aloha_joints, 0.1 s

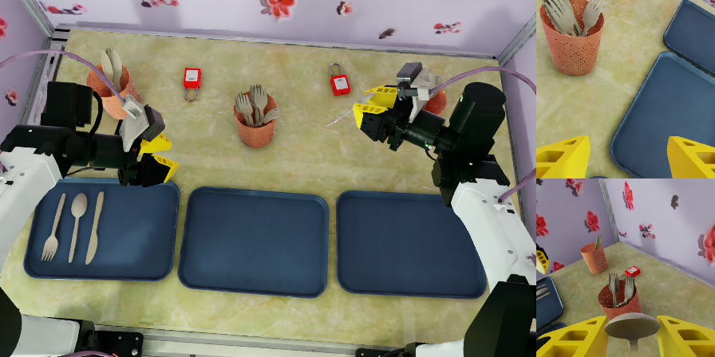R joints 0 95 64 11 -59 -6, 437 -172 250, 50 85 -19, 82 -53 -20, 31. L joints -2 92 68 -43 52 43, 344 170 178, 22 -79 -57, -86 -44 28, 50. Camera 57 -23 879, 34 1 -94, 7 -100 1
[-0.031, 1.605, 1.182, -0.752, 0.916, 0.757, 0.53, 0.004, 1.662, 1.116, 0.183, -1.035, -0.112, 0.33]

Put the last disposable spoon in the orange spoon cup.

[0.025, 1.447, 1.038, -0.540, 0.750, 0.560, 0.54, -0.056, 1.661, 1.205, -0.029, -0.935, -0.242, 0.00]
